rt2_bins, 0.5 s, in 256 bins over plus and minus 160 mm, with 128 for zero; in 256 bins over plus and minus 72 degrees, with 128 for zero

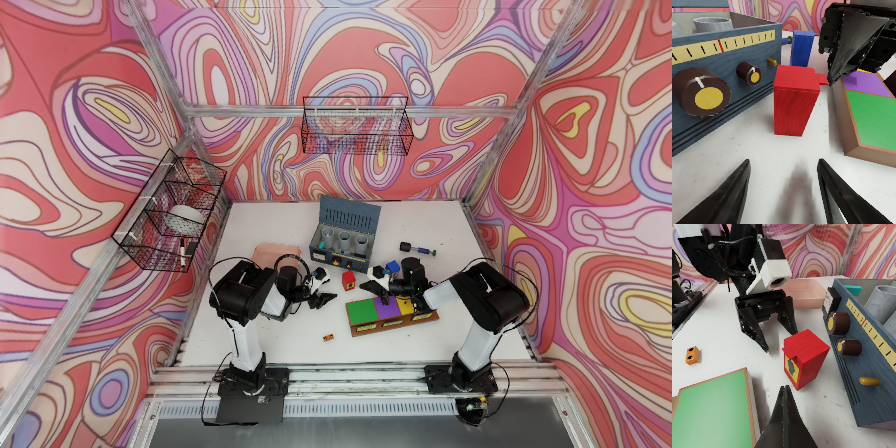R 272 -34 64, 19 93 -32, 98 -20 0, 0. L 286 82 25, 34 -85 -39, -91 -40 7, 61. Camera -121 64 886, 64 -1 -77, -1 -100 0

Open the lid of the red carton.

0 128 128 128 128 128 128 254 128 128 128 128 128 128 83
